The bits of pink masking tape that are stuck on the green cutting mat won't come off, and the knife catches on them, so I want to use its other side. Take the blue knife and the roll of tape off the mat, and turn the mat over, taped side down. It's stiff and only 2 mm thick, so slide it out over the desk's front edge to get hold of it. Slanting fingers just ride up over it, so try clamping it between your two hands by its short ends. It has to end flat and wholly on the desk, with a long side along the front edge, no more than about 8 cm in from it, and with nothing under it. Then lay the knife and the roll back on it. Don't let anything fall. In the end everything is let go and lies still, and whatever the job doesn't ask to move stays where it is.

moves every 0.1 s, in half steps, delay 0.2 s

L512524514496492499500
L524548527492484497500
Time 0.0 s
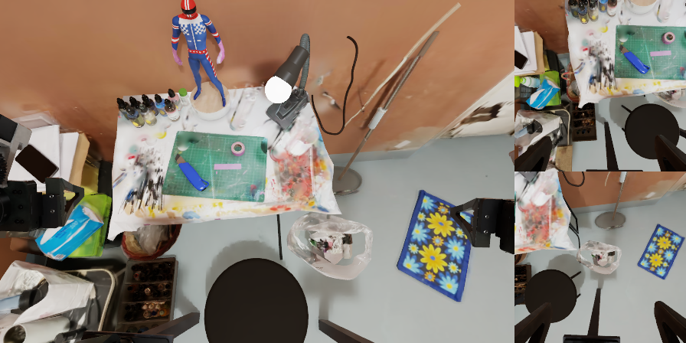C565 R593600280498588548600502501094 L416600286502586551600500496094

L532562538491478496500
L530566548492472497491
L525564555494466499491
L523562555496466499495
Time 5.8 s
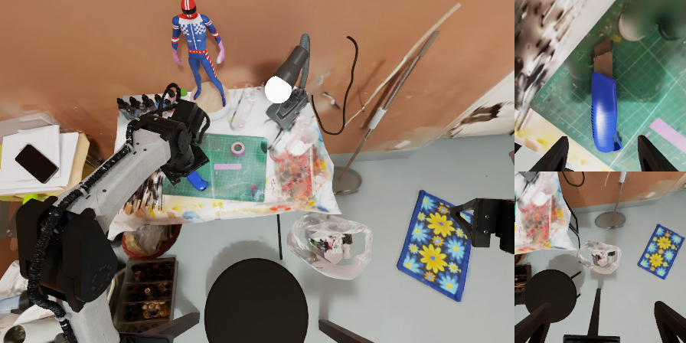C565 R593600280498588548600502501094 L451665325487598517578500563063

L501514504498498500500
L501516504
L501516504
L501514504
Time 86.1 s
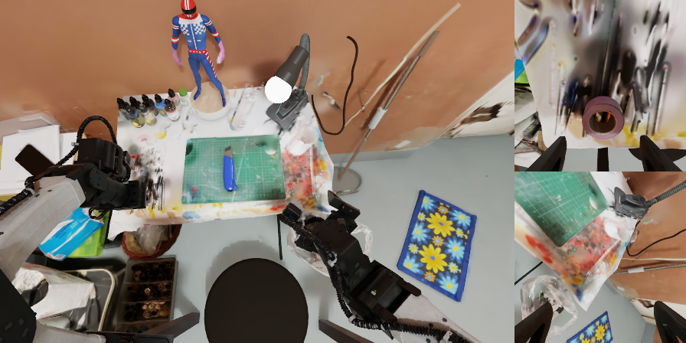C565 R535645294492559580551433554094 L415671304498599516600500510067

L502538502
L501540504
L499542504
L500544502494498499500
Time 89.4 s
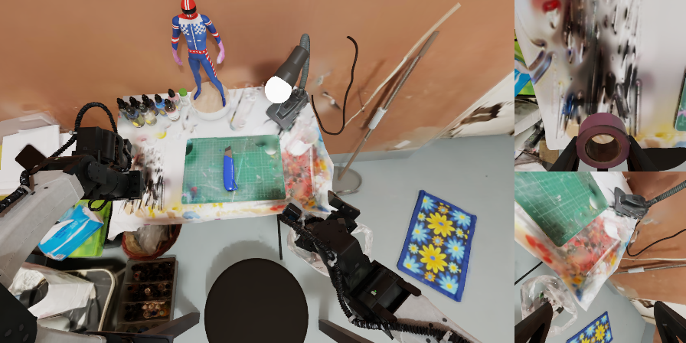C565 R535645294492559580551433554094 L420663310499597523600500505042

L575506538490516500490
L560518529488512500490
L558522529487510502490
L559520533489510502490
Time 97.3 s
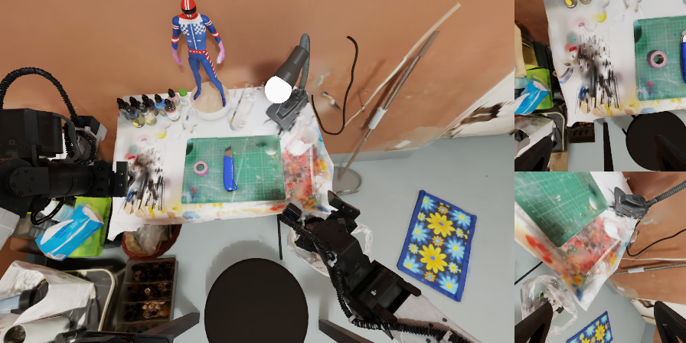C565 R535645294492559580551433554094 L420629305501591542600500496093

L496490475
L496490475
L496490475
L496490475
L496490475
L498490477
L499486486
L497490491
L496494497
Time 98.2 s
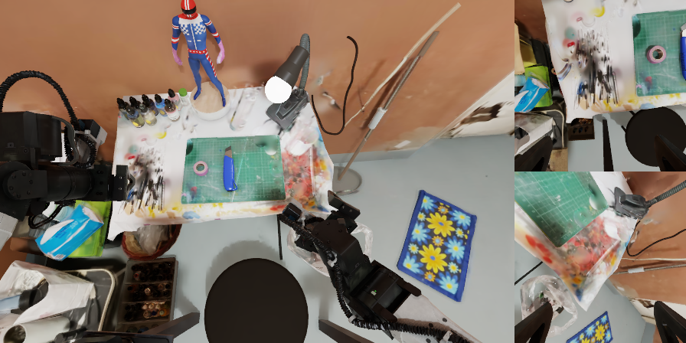C565 R535645294492559580551433554094 L421629302502591541600500496093

L496496497
L496496499
L496494499
L496494499
L496494499
L496494499
L496494499
L496494499
L498494500
L498494500
L498494500
L498494500
L498494500
L498496500
L498496500
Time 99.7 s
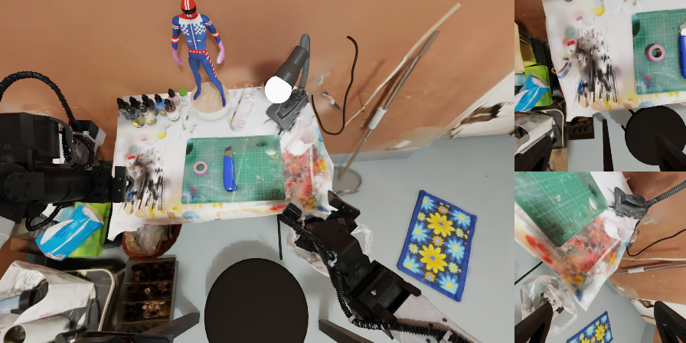C565 R535645294492559580551433554094 L421629301502591540600500496093

hold
hold
hold
hold
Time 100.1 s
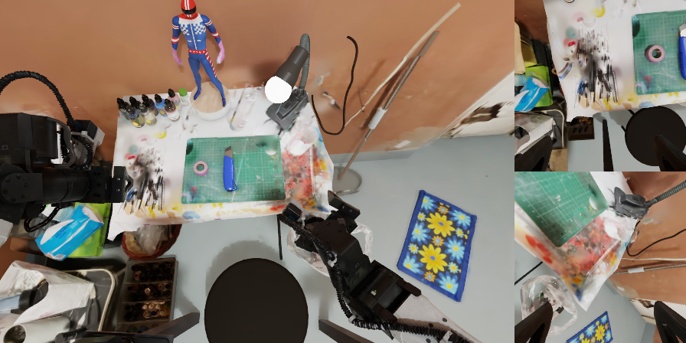C565 R535645294492559580551433554094 L421628301502591541600500496093

hold
hold
hold
hold
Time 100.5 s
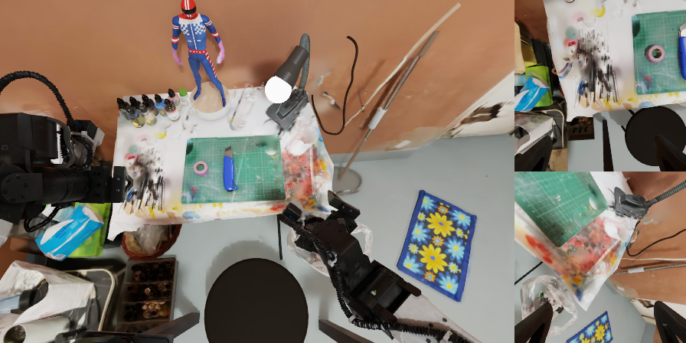C565 R535645294492559580551433554094 L421628301502591541600500496093

done
